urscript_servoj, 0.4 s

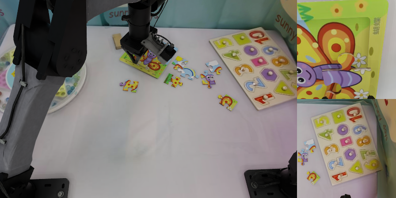R joints -14 76 99 -85 -5 -11, 272 -359 311, 48 -2 -88, -3 -100 0, 0. L joints -35 141 126 -74 0 90, 394 39 26, 1 1 -100, -82 57 0, 39. Camera -61 44 533, 50 -5 -86, -5 -100 3
servoj([-0.2442, 1.3254, 1.7365, -1.4772, -0.0913, -0.1930]) # right
rq_move(255) # right
servoj([-0.6089, 2.4645, 2.1922, -1.2888, -0.0044, 1.5636]) # left
rq_move(146) # left

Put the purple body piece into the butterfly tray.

servoj([-0.6058, 2.4663, 2.1694, -1.2603, -0.0049, 1.5665]) # left
rq_move(156) # left
